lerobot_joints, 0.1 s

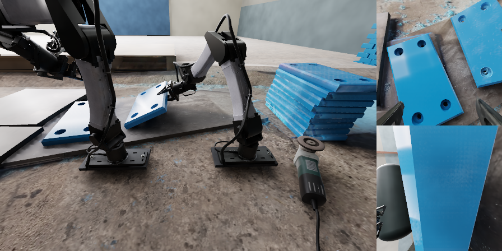R joints 26 123 76 3 -53 50, 389 115 85, 3 91 -41, 2 -41 -91, 30. L joints 67 80 78 -79 43 74, 205 422 239, 67 -14 -73, -19 -98 2, 91. Camera -416 4 419, 84 -4 -54, -4 -100 1
{"right_j1.pos": 26.4, "right_j2.pos": 123.2, "right_j3.pos": 76.0, "right_j4.pos": 2.6, "right_j5.pos": -52.9, "right_j6.pos": 50.2, "right_grip.pos": 33, "left_j1.pos": 67.2, "left_j2.pos": 80.2, "left_j3.pos": 78.4, "left_j4.pos": -78.6, "left_j5.pos": 42.9, "left_j6.pos": 74.0, "left_grip.pos": 99}

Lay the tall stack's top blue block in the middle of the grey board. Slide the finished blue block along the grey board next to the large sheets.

{"right_j1.pos": 27.1, "right_j2.pos": 121.7, "right_j3.pos": 78.1, "right_j4.pos": 0.6, "right_j5.pos": -58.8, "right_j6.pos": 48.1, "right_grip.pos": 0, "left_j1.pos": 67.2, "left_j2.pos": 80.2, "left_j3.pos": 78.4, "left_j4.pos": -78.6, "left_j5.pos": 42.9, "left_j6.pos": 74.0, "left_grip.pos": 100}
